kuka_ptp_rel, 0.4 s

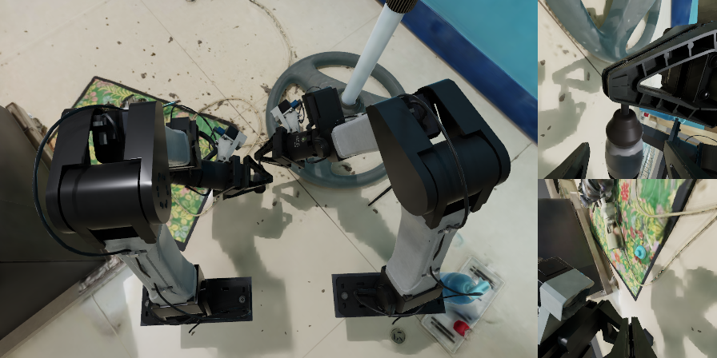R joints 19 120 47 9 -52 34, 301 57 159, 1 83 -55, -3 -55 -83, 5. L joints 4 114 40 -25 57 8, 238 59 164, -2 -85 -53, 2 -53 85, 68. Camera 52 53 846, 27 -2 -96, -4 -100 1

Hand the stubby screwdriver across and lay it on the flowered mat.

R: PTP_REL {A1 -0.05, A2 -0.08, A3 -0.17, A4 0.06, A5 -0.04, A6 -0.03}
R: GRIP(0.1)
L: PTP_REL {A1 -0.06, A2 -0.09, A3 0.29, A4 0.00, A5 0.04, A6 0.17}
L: GRIP(62.3)
